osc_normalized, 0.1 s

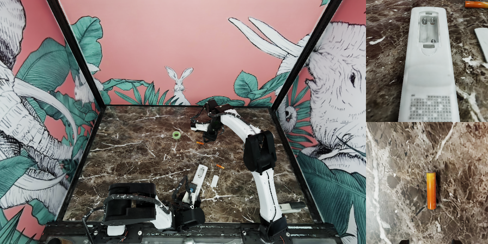R 439 -86 71, 6 21 -97, 95 -31 -1, 31. L 161 -8 15, 80 -34 -50, -38 -92 2, 48. Camera -128 47 889, 64 0 -77, 1 -100 1

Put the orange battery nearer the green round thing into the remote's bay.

[0.001, -0.001, -0.004, 0.000, 0.000, 0.000, 0.34, 0.000, 0.000, 0.000, 0.000, 0.000, 0.000, 0.27]
